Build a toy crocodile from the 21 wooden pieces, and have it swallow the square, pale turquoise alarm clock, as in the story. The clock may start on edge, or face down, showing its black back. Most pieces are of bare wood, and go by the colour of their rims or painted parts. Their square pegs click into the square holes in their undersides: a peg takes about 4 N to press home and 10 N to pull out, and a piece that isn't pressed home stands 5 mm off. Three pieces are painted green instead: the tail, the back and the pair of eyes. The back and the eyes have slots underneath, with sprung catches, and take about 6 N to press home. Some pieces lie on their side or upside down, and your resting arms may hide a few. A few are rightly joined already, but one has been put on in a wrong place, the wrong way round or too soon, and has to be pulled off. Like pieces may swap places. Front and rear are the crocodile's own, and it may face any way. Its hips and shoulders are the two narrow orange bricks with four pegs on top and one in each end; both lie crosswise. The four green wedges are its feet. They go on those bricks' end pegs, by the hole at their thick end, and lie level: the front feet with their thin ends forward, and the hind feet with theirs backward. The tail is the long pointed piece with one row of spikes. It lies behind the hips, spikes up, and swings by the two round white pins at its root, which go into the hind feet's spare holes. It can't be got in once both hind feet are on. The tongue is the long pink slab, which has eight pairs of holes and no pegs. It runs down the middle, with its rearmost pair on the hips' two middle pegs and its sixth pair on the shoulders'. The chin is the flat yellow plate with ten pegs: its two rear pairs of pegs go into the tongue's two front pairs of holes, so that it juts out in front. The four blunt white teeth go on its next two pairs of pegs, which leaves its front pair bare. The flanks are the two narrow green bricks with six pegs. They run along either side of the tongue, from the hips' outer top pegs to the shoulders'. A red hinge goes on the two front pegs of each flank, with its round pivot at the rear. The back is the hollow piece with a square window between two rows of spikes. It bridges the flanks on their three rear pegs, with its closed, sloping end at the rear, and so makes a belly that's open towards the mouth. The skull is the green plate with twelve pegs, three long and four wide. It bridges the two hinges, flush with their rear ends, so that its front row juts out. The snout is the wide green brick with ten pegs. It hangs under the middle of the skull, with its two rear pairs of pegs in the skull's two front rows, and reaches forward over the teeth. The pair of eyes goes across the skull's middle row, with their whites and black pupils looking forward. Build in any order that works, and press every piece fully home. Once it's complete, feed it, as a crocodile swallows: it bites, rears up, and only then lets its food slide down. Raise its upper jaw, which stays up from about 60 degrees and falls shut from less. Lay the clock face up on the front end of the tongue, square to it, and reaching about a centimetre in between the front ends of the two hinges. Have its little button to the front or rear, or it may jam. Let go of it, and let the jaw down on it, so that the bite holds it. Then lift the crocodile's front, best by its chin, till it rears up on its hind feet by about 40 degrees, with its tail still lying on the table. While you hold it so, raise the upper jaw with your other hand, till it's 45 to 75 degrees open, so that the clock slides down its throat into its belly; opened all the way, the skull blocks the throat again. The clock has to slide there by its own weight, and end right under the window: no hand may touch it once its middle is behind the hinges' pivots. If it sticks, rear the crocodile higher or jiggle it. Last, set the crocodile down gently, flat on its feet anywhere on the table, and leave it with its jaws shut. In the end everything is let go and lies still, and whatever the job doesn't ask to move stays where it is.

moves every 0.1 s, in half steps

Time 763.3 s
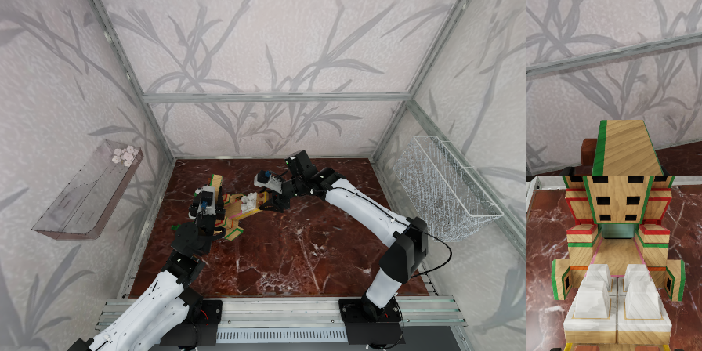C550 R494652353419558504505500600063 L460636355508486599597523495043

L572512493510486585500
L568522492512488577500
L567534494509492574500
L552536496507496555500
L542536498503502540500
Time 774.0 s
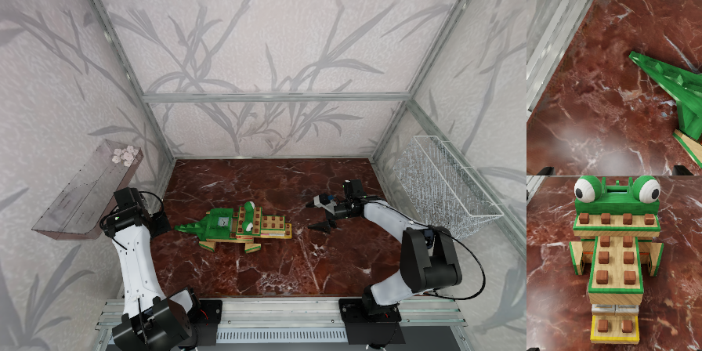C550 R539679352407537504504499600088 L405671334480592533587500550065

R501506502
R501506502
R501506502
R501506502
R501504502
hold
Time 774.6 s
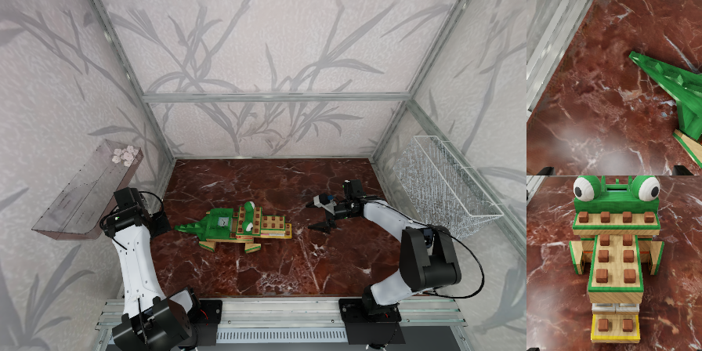C550 R539679353407538504504499600088 L405671334480592533587500550065

hold
hold
hold
hold
hold
hold
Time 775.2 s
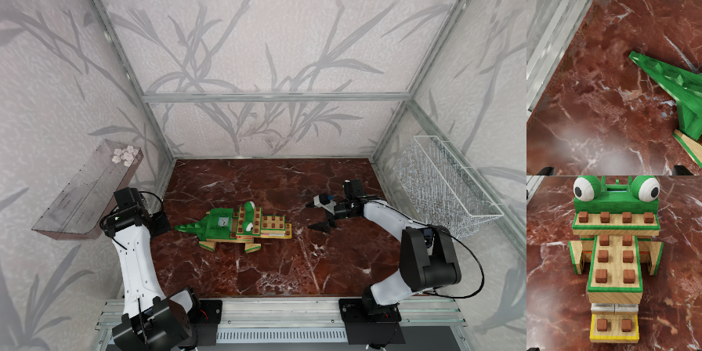C550 R539679353407538504504499600088 L405671334480592533587500550065

hold
hold
hold
hold
hold
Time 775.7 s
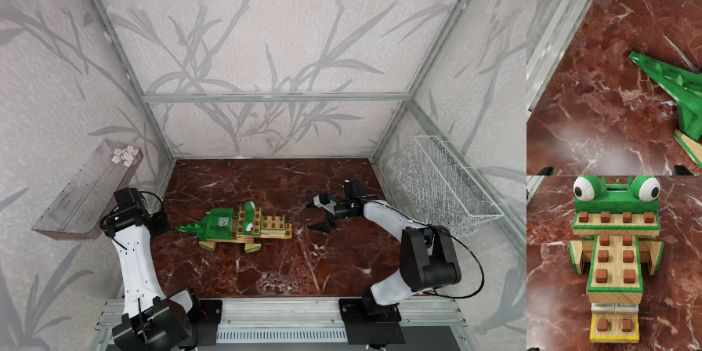C550 R539679353407538504504499600088 L405671334480592533587500550065

hold
hold
hold
hold
hold
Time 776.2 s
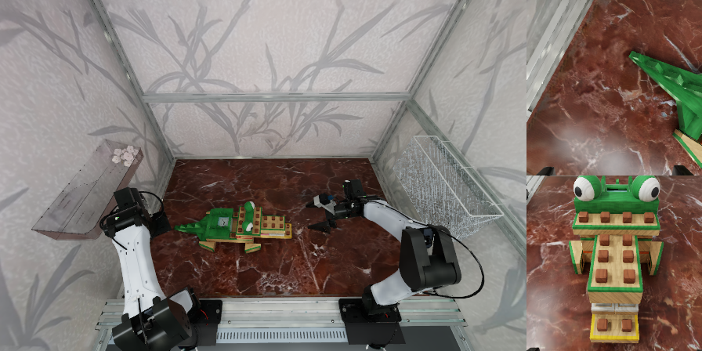C550 R539679353407538504504499600088 L405671334480592533587500550065

done
